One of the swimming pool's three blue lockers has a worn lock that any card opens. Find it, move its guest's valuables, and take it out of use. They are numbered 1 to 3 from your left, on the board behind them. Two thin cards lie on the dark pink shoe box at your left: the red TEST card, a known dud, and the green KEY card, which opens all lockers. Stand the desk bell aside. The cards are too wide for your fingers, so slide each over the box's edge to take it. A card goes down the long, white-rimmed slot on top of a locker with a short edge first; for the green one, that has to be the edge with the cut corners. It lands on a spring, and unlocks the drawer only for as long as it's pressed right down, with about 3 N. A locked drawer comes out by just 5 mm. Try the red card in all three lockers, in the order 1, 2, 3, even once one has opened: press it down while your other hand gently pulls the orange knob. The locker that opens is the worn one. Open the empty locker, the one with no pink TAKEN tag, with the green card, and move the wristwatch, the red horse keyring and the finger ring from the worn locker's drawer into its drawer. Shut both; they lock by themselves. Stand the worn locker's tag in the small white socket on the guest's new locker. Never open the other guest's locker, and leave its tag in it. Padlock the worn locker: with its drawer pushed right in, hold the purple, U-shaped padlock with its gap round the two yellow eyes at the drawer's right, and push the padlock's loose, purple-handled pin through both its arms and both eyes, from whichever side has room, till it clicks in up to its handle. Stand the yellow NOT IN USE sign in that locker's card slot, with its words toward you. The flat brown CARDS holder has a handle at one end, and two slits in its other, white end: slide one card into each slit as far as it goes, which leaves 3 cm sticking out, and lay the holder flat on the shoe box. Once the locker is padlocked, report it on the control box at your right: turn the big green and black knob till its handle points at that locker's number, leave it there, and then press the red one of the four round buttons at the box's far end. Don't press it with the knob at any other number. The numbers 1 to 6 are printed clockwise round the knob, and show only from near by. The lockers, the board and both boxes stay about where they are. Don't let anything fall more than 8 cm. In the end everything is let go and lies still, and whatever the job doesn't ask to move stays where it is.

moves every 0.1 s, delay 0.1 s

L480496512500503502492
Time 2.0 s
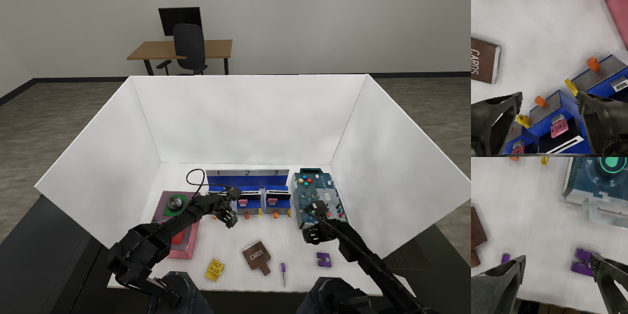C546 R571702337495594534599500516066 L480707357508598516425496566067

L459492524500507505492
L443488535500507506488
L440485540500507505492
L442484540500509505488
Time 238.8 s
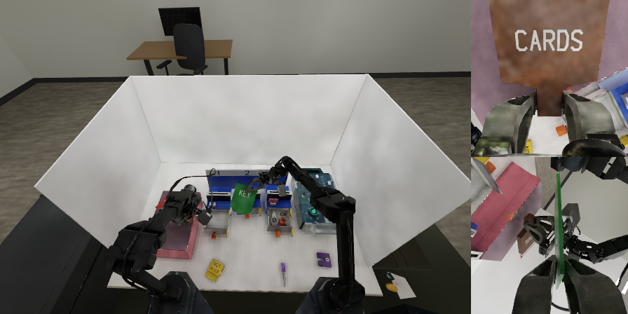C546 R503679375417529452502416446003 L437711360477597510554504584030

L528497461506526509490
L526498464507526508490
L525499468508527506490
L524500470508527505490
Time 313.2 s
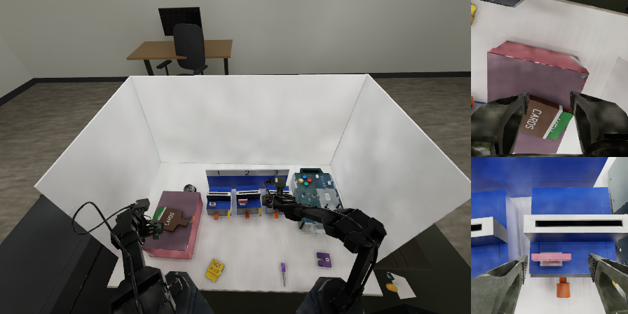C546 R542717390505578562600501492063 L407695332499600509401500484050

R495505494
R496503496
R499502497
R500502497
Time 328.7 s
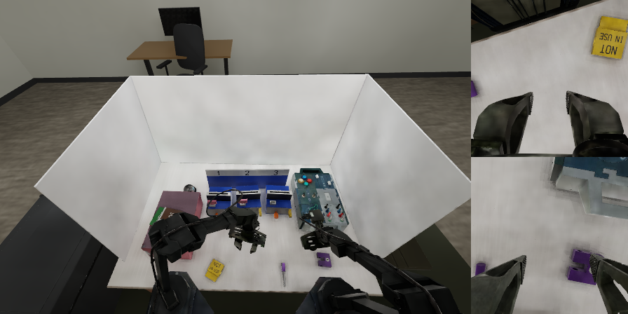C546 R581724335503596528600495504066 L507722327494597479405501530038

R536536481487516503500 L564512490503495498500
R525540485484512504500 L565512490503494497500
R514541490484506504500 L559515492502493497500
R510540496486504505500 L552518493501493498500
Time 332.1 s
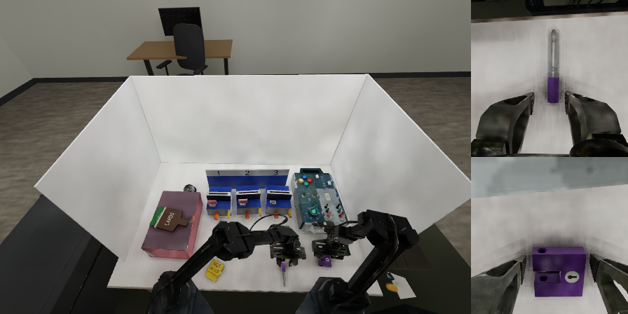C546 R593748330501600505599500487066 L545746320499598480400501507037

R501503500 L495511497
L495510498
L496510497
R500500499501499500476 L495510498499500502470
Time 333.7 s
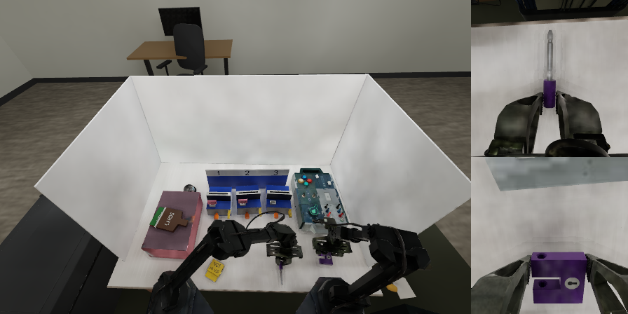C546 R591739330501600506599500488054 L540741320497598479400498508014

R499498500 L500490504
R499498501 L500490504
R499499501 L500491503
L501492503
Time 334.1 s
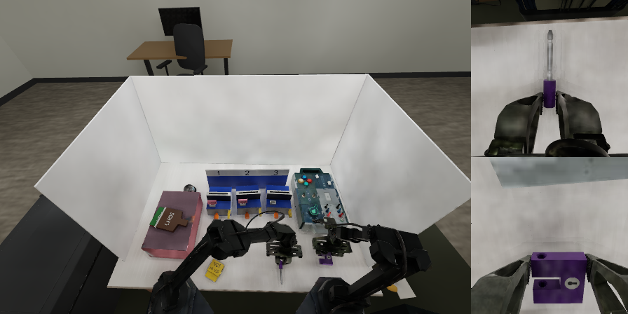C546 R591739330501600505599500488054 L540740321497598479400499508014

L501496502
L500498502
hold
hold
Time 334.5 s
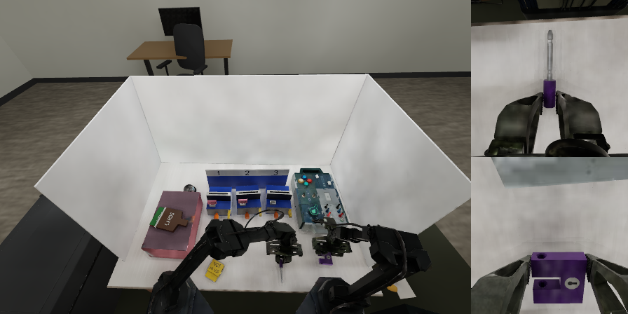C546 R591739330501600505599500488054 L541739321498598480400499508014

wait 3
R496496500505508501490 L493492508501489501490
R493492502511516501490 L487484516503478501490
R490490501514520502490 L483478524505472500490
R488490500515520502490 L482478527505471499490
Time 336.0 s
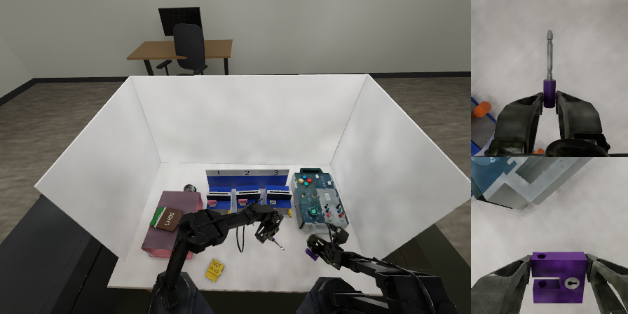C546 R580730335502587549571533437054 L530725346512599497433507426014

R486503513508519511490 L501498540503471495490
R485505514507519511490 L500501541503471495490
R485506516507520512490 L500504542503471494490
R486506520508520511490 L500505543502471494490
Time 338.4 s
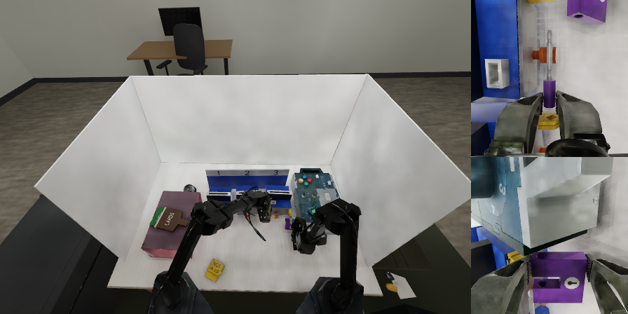C546 R566739366511565575494576435054 L531735378521597515494516401014

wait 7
R499500500
R497500501
R497501501
R498501501
R498501502
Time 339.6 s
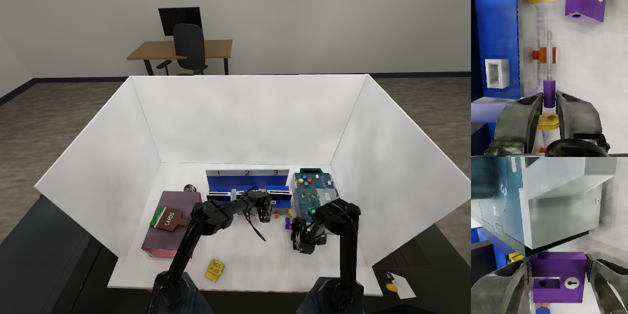C546 R566739367511565576494576436054 L532735378521597515494516402014

R498500503
R499500504
R499501503
R501500504 L501501500
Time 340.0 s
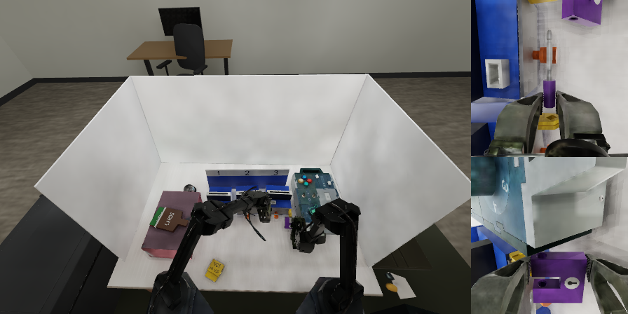C546 R565739368511565576494576436054 L532735378521597515494516402014

R500500504 L502499501
R500500505 L503499500
R499500505 L504499500
R500499507 L505499500
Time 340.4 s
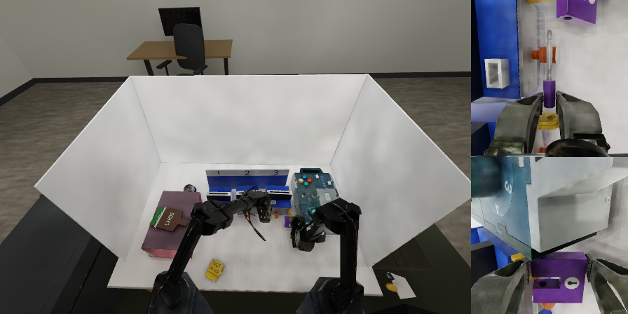C546 R565739370511565575494576435054 L531735378521597514494516401014

R500500506 L505499500
R500500507 L504499500
R500500506 L504499500
R499500505 L505499500
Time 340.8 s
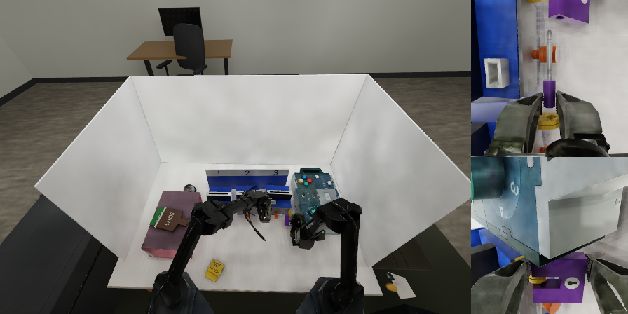C546 R566739372511565575494576436054 L531735378521597515494516401014

R500500505 L503499500
R499500506 L503499499
R500500505 L502499500
R500500503
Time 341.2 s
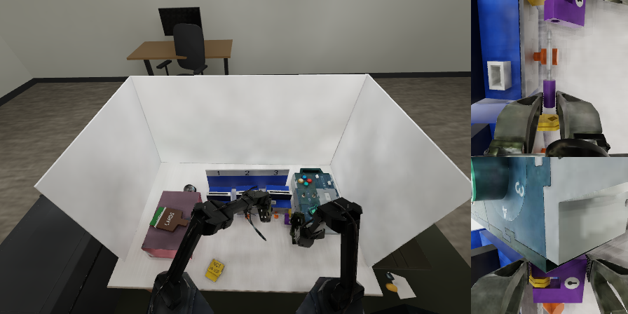C546 R566739373511565575494576435054 L532735378521597515494516402014

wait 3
L501501499
L501501498
L502500498
hold
L502500499
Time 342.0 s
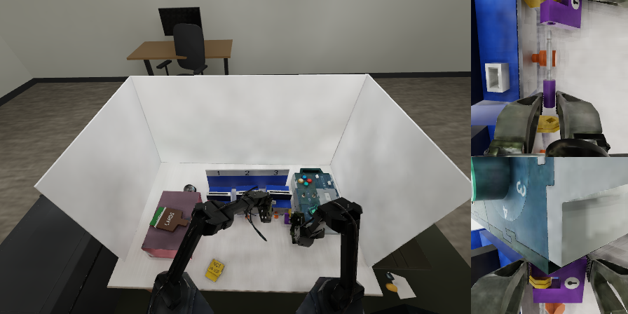C546 R566739374511565575494576435054 L533735378521597515494516401014

L502500500
L504500500
L504500500
L504500500
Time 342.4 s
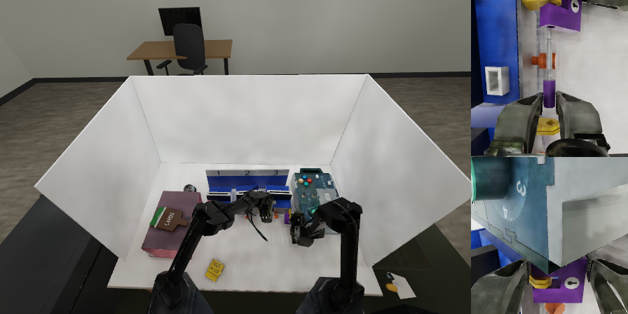C546 R566739374511565575494576435054 L534735378521597515494516402014

L505500500
L505500500
L506500500
L506500500
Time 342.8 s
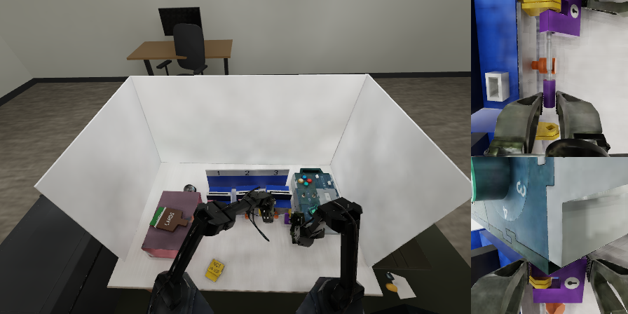C546 R566739374511565575494576435054 L535735378521597515494516401014

L507500499
L504500500
L503500500
L503500500
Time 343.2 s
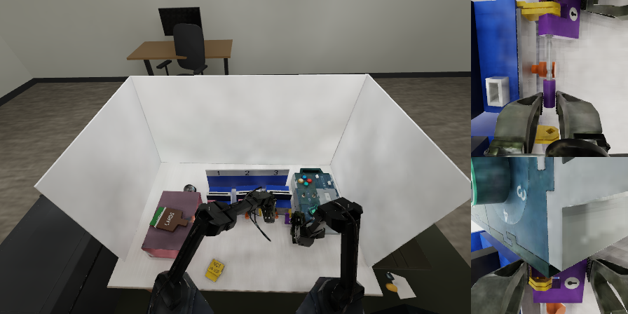C546 R566739374511565575494576435054 L537735377520597514494516401014

hold
hold
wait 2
L503500499
L504500500
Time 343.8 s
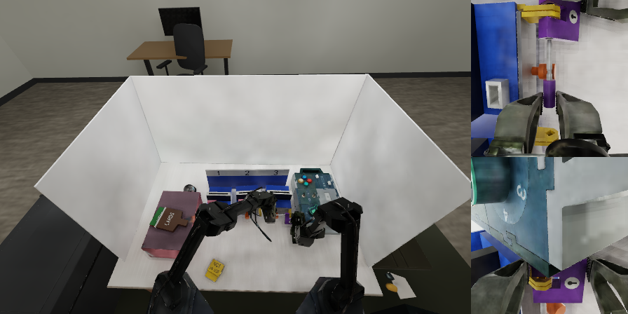C546 R566739374511565575494576435054 L537735377521597515494516402014

L506499500
L505499501
L505498500
L504499501
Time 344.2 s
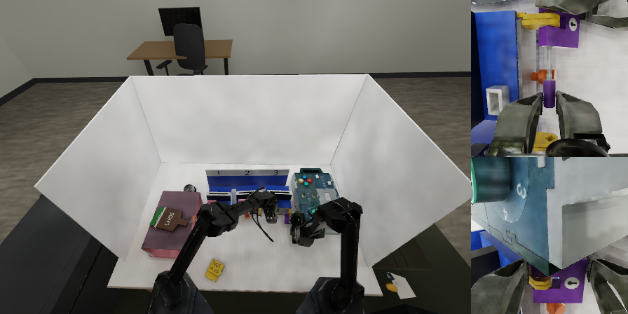C546 R566739374511565575494576435054 L540735377521597515494516402014

L505500500
L505500500
L505499501
L506499501
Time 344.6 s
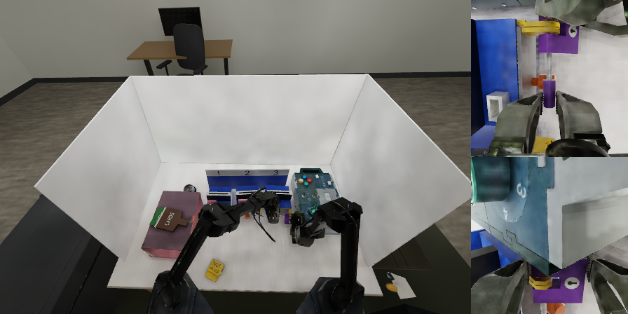C546 R566739374511565575494576435054 L541735377521597515494516402014

L508499500
L509500500
L509499500
L509499500
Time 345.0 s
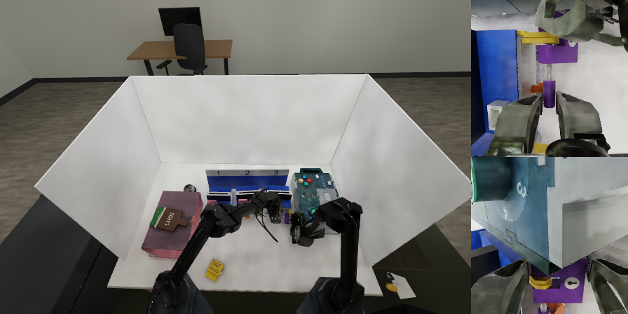C546 R566739374511565575494576435054 L544735377521597515494516402014

L508499501
L508499500500501500490
L507499500
L508499499
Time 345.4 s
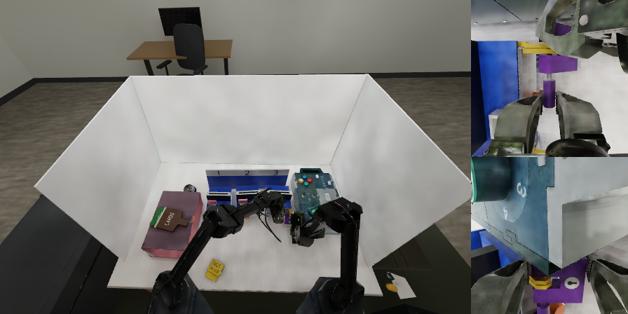C546 R566739374511565575494576435054 L547735377520597515494516402014

L507499498
L506500498
L507499498
L507499497
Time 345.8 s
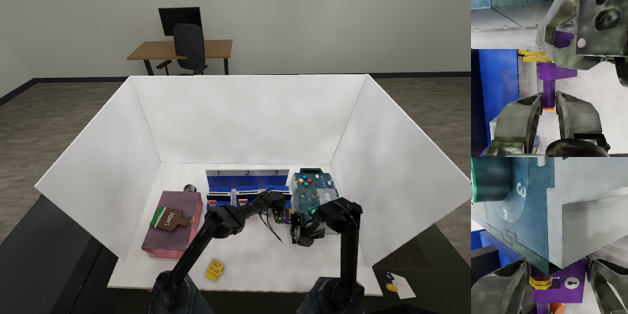C546 R566739374511565575494576435054 L549735376520597515493516402014

L505499497
L505499496
L505500497
L505499497
L505499497
L505499497
L504499498
L504499497
L504500497
L503500498
L503500497
L503500498
L503499498
L503499498
L503500498
L503499498
L503499498
L503499498
L502500499
L501500500
R499499500500499500514 L501500500500500499515
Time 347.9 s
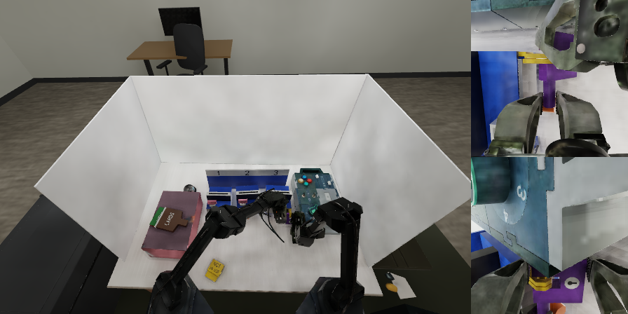C546 R566739374511565575494576435054 L549735377520597515493516402014

R499499500500499500513 L501500500500500499515
R500499500500500500510 L500500500500500500511
R504501500 L493501503
R504501499 L490500508
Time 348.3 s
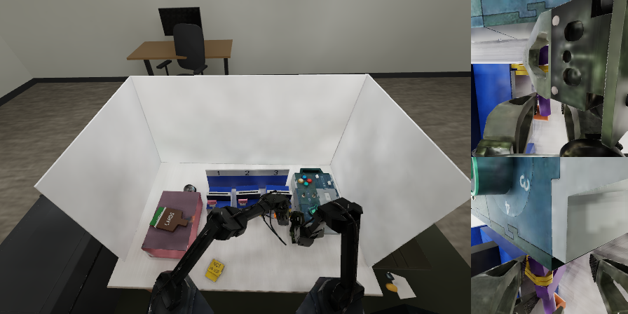C546 R565739374510565576495576436066 L553735374522596514492517402028

R504501499 L490500508
R503501500 L491500507
R502495490 L492491503
R499488480 L492481500
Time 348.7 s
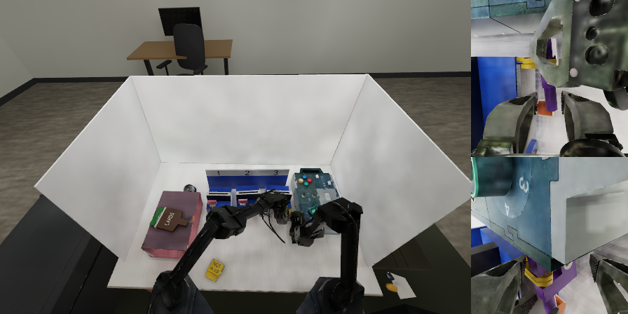C546 R566738374511564576494576436066 L550735376521597514493516402028

R491479468497496502500 L489470493
R483474460495492504500 L486460490
R474473456493487506500 L483457486
R468475454492484507500 L482457484
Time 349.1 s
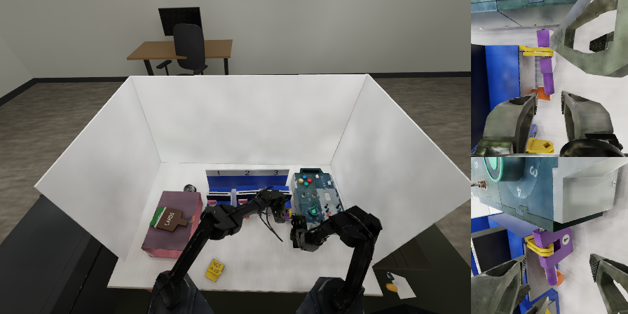C546 R560729363502567574495574433066 L546725373520597514494516401028

R458484458489480506500 L464466484501511504500
R450491463488478505500 L448476483501522508500
R446497466487476503500 L436483484500526510500
R443497469487476503500 L434484485500526510500
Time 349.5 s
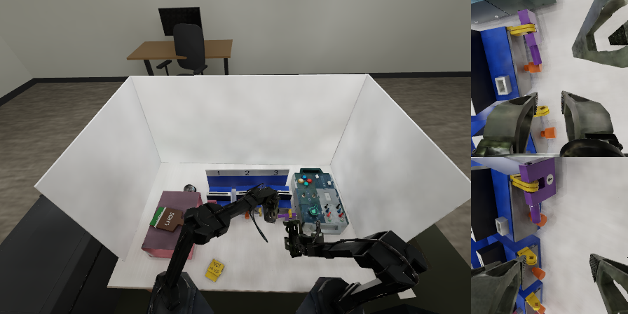C546 R544724349479576562508565424066 L530716368516598511470516406028

R441497473487476502500 L435486482499526509500
R440497474487476501500 L435487481499526509500
R440499474486476499500 L435487481499526508500
R440501475486476498500 L435488481498525507500
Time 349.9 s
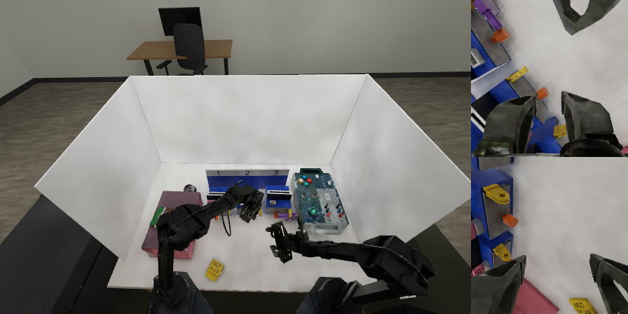C546 R523722340462583541528553420066 L507711363509599507439511422028

R440505475485476496500 L435488481498523506500
R440507476485476495500 L435490481498522505500
R440510476485476494500 L435491480498521504500
R440512477485477494500 L436492479499520504500
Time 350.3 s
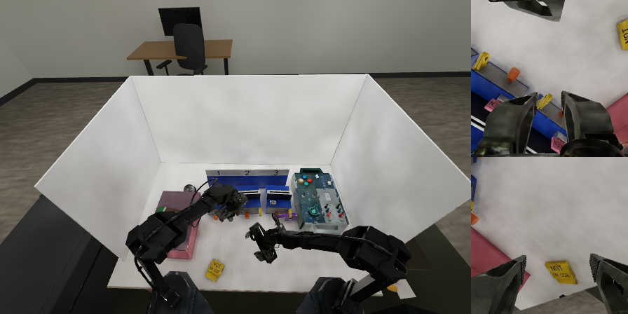C546 R502723332458590514553536423066 L484705358505600504417506444028

R440512478486477495500 L436493477499519503500
R440513478486478495500 L437494476499518503500
R445517480487479494500 L437494475499515502507
R450520481487480494500 L437495474500514502507
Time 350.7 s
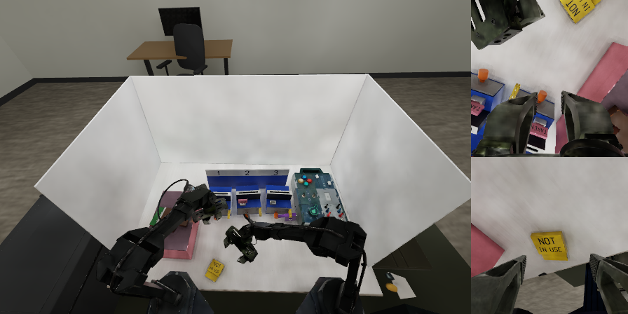C546 R482728325464592487574520435066 L462701352503600504406505466031

R462526485488483493500 L438496473501512502508
R472530488489486493500 L438497472501510502505
R479531490490488493500 L439497472501507502506
R481531491491489493500 L439498471501504503500
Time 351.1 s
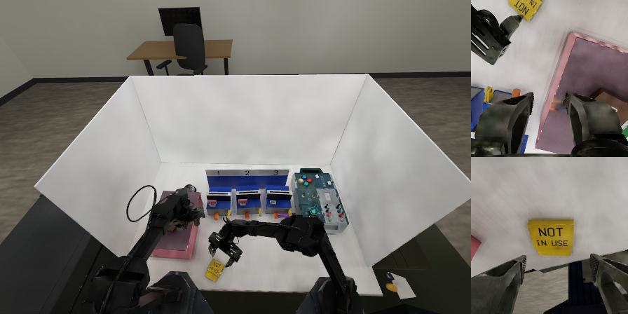C546 R471738321476592469585505448066 L439698344502600508402504481040

R487520493494493496500 L440498471500502503507
R493508496497497499500 L440497472500501503505
R495501498 L441497472498500503506
R496499500 L441498472497500502500
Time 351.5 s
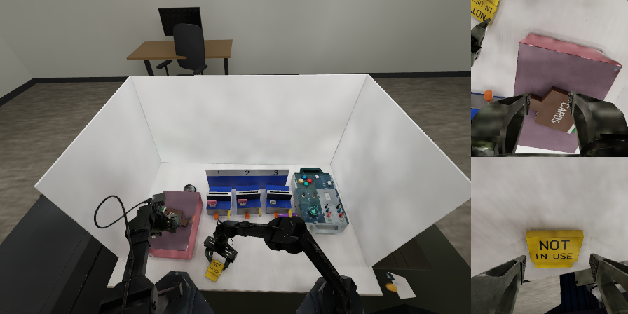C546 R469743320481591463588499452066 L417695336498599511401500484047

R497500499 L463500482
R496499500 L484502493
R498499499 L498503502
R498499499 L500503503
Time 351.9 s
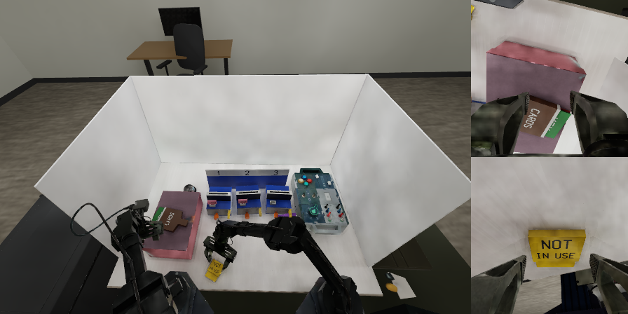C546 R469743320481591463588499452066 L407694331496599509401498483049

L500503504
L501503503
L501502502
L500501502
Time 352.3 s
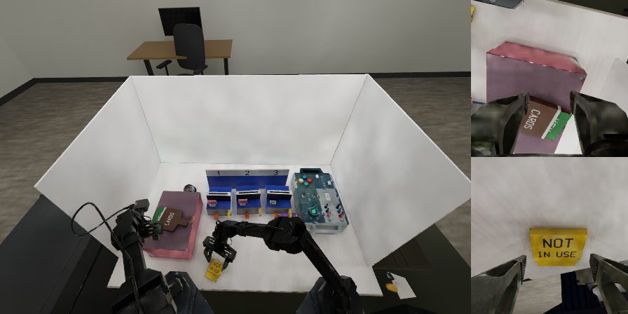C546 R468743319481591462588499453066 L407695331497600509401499483049

L500501502
hold
hold
hold
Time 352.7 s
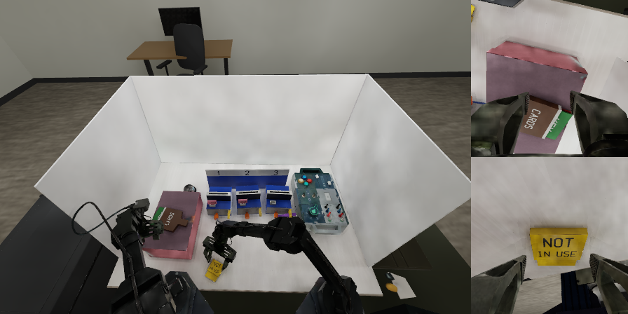C546 R468743320480591463588500453066 L407695332498600509401499484049

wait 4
R502504500501500500500
R503508498
R503509497
R505509496
R505509496
R505509496
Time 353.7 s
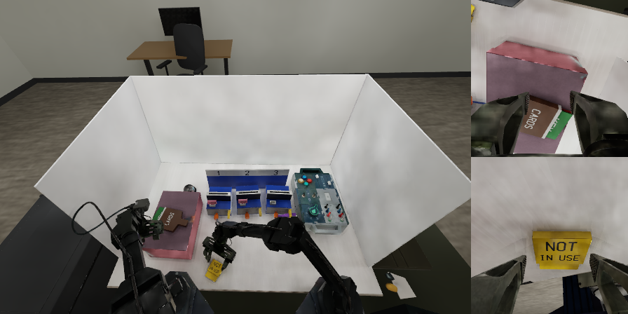C546 R467745320480591464588501452066 L407695332498600509401499484049

R504509495
R504509496
R503509496
R503508496
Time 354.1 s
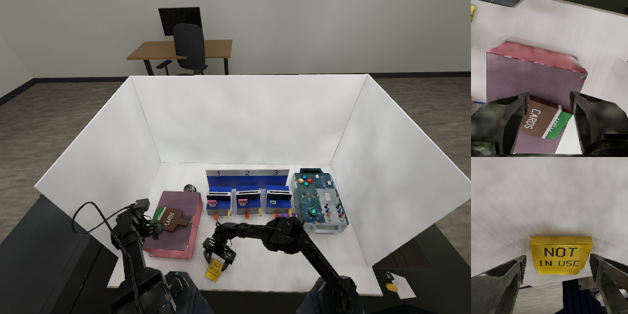C546 R467747319480591463588500452066 L407695332498600509401499484049

R502506497
R501503499
R502502499
R501502499
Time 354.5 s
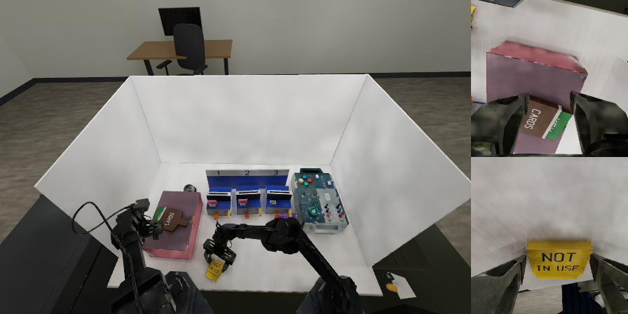C546 R468748319481591463588499452066 L407695332498600509401499484049

R501501499
hold
R501500499500499499482
R500500500500499500482
R501501500500500500489
R501500500500500500489
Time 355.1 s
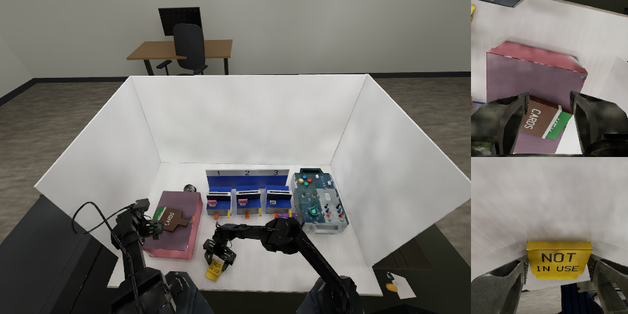C546 R468748318481591463588499453060 L407695332498600509401499484049

R501500500500500499489
R500493501
R500485503
R500479504
R497472506
R495475507501501503490
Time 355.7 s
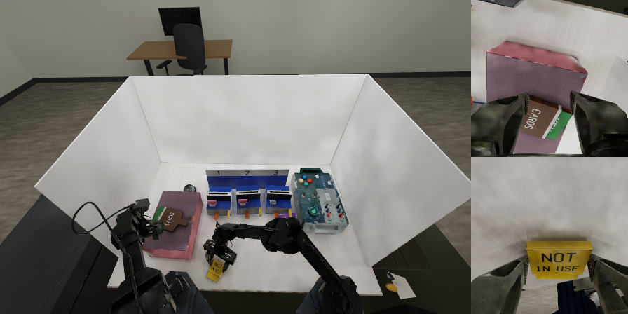C546 R469746318484591462589496454060 L407695332498600509401499484049

R495482506502501503490
R496487506502501502490
R497489506
R497489505
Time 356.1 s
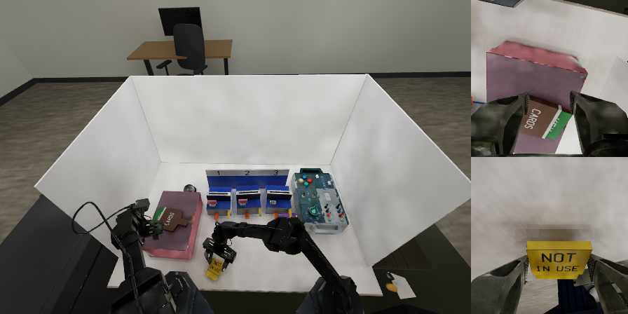C546 R469744318483591462589497454060 L407695332498600509401499484049

R496489505
R497491505
R498495504
R499498501
